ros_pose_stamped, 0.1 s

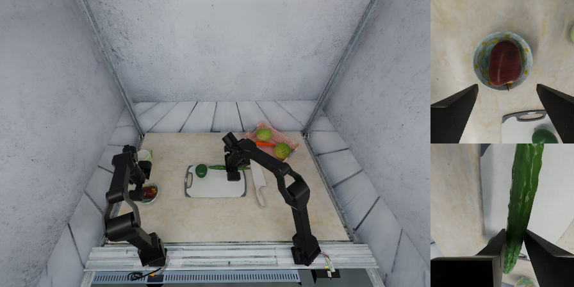R 389 -7 112, 20 27 -94, -97 -6 -22, 21. L 278 394 127, 8 0 -100, 100 -3 8, 77. Camera -128 57 902, 66 0 -76, -1 -100 -1
right_pose: {position: {x: 0.3891, y: -0.0069, z: 0.1115}, orientation: {x: -0.729, y: 0.663, z: 0.018, w: 0.168}}
right_gripper: {position: 0.0210}
left_pose: {position: {x: 0.2779, y: 0.3935, z: 0.1273}, orientation: {x: 0.716, y: 0.697, z: 0.030, w: 0.031}}
left_gripper: {position: 0.0774}

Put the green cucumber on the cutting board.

right_pose: {position: {x: 0.3476, y: 0.0336, z: 0.0785}, orientation: {x: -0.736, y: 0.665, z: 0.023, w: 0.128}}
right_gripper: {position: 0.0164}
left_pose: {position: {x: 0.2780, y: 0.3935, z: 0.1272}, orientation: {x: 0.716, y: 0.697, z: 0.029, w: 0.030}}
left_gripper: {position: 0.0784}
